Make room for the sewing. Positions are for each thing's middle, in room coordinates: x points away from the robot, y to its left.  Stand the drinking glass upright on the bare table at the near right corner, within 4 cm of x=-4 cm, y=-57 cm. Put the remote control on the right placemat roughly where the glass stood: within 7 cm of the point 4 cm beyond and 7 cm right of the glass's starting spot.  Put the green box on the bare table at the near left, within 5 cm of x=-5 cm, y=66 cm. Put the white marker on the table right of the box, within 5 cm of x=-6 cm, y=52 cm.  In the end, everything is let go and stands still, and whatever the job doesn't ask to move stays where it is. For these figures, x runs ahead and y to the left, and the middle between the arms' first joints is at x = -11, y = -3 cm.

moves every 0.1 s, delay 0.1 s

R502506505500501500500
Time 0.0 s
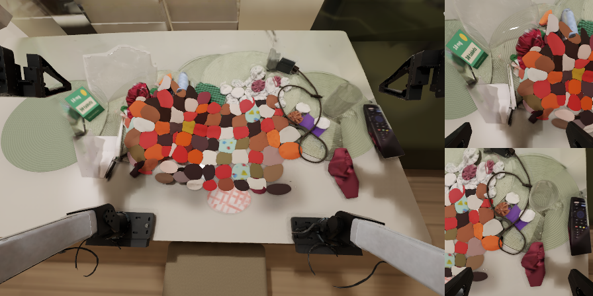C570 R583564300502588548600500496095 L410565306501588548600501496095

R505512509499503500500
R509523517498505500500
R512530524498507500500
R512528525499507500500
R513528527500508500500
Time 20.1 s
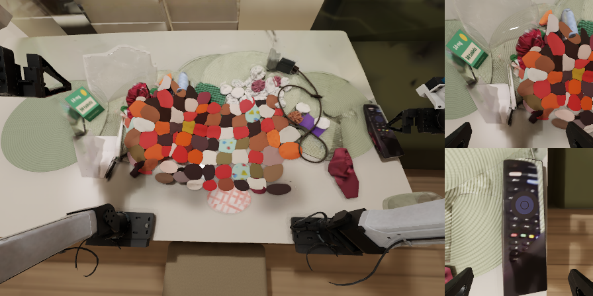C570 R638617308504595532600498493094 L410565306501588548600501496095

R496506506501496502500
R496506506501497502500
R496505504501497501500
R497503503
R498502501
R498502499
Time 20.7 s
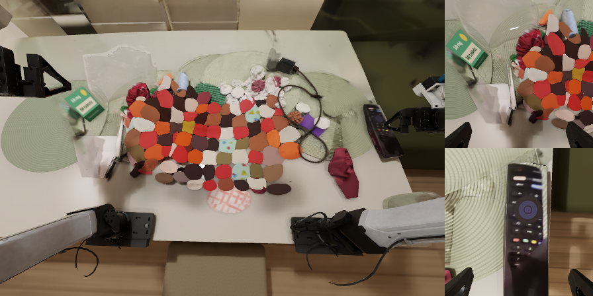C570 R637618309503594534600498496094 L410565306501588548600501496095

R498502498
R498503498
R498503498
R498502498
R499501498
hold
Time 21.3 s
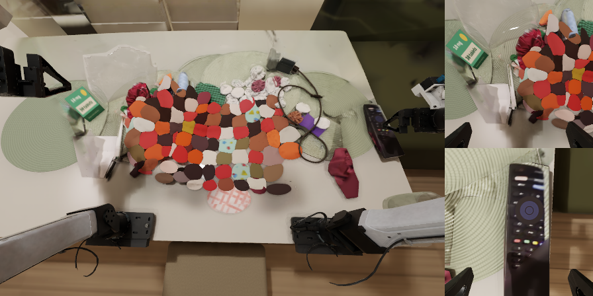C570 R637618309502594534600499496094 L410565306501588548600501496095

hold
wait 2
R502507502
R504515505
R506528510500499500500
R508539514
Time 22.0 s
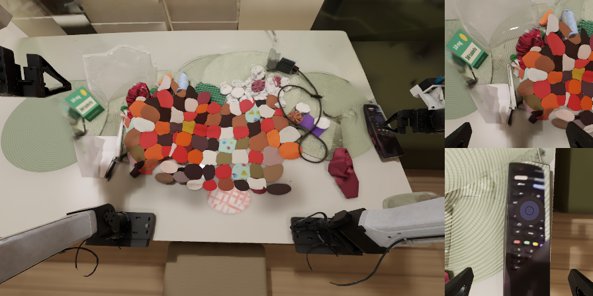C570 R637621310502594534600499496094 L410565306501588548600501496094

R507539514
R505532513
R505520512
R505514511
R504512509
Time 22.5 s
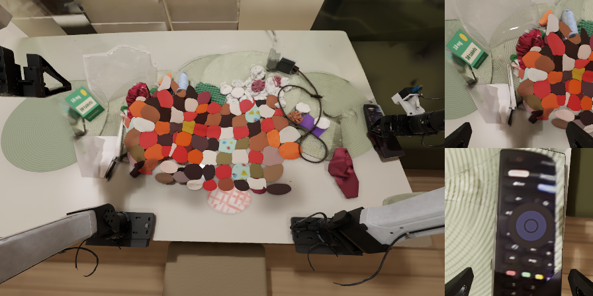C570 R638633314501594533600499498094 L410565306501588548600501496095

R503513506
R502511504
R501510503
R501507502
R501506501
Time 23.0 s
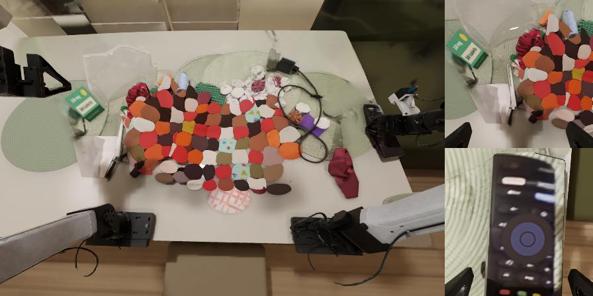C570 R639636315502594534600499499094 L410565306501588548600501496094

R501505500499501501492
R500505499499501501492
R500505500499501501484
R500503500499501501484
R501502500499500500484
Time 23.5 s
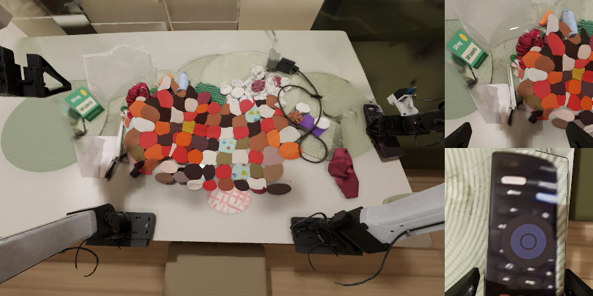C570 R639637315501594533600499498074 L410565306501588548600501496095

R501500500500500500484
R501500500500500500492
R501500500500500500492
R501493500500500500492
R501486500
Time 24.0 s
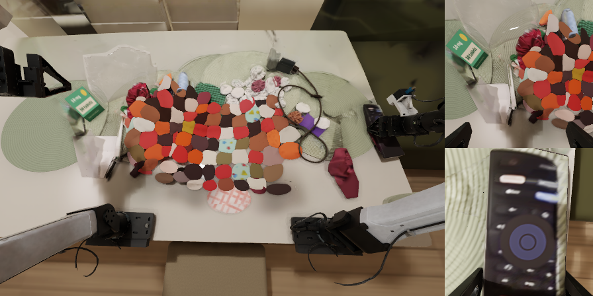C570 R639637315501594533600499498073 L410565306501588548600501496094

R501472500
R502460501
R502456502
R501457500
R499465499
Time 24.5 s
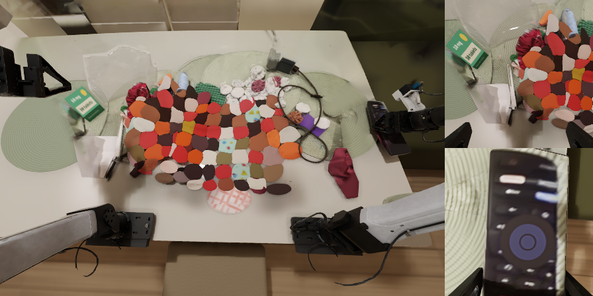C570 R639631316499595531600501498073 L410565306501588548600501496094

R499472499502500498490
R500477500502500497490
R502478501503500497490
R503478502503500496490
R504477503504500496490
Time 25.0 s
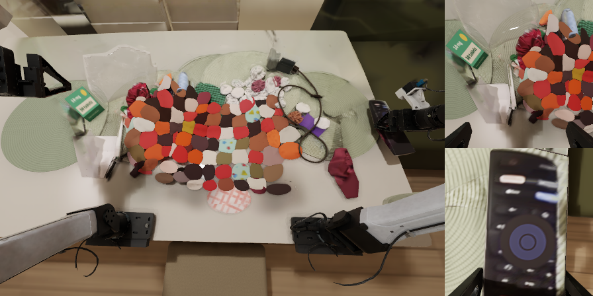C570 R638629315498595530600503498073 L410565306501588548600501496094

R504479503504500496490
R503486502503500497490
R501495501
R500502500
R500504499
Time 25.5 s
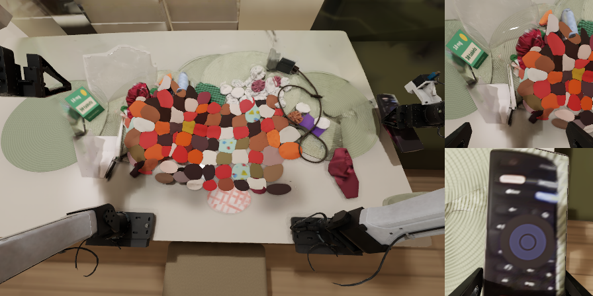C570 R639623316502594534600499498073 L410565306501588548600501496094

R500504499
R500503499
R500503499
R500503499
R500503500
R500503500
R500503499
R500503499
R496500507
R491496514499501500490
R484494526500502500490
R479493535500503500490
R480495535500505501490
R481499535499507501490
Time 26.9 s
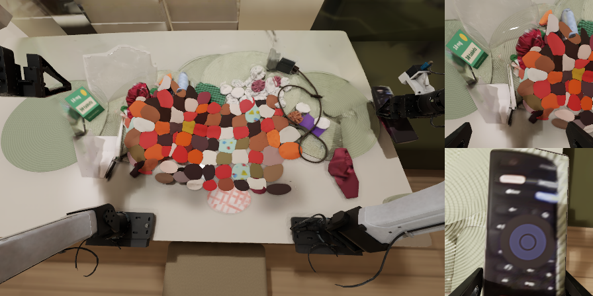C570 R633620326503594535600498499073 L410565306501588548600501496094

R481502534499508502490
R480504536498509501490
R486503525499507501490
R487507525499508501490
R487511526499509501490
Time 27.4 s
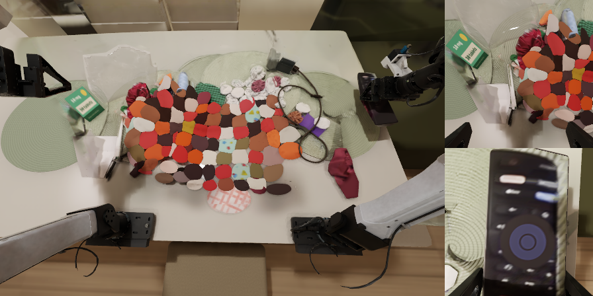C570 R624620338503594534600499494073 L410565306501588548600501496094

R487513531499509500490
R487521528499506500490
R490523521500504500490
R497522515501504499490
R501519513502503498490
